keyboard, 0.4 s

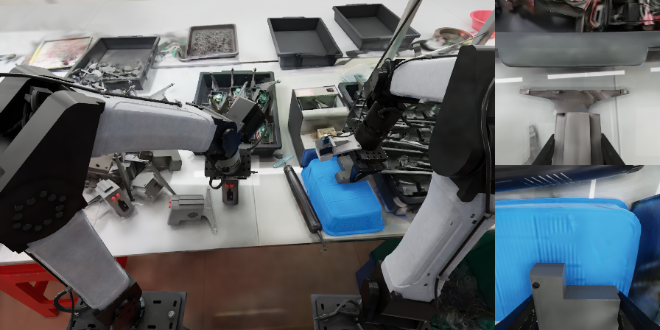R 246 497 392, -16 99 -3, -16 1 99, 73. L -48 509 387, 0 92 39, 100 1 -2, 40. Camera 569, -1 78 63, 100 1 0

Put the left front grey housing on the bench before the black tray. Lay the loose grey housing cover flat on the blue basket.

R> x41 L> r2 w1 x40
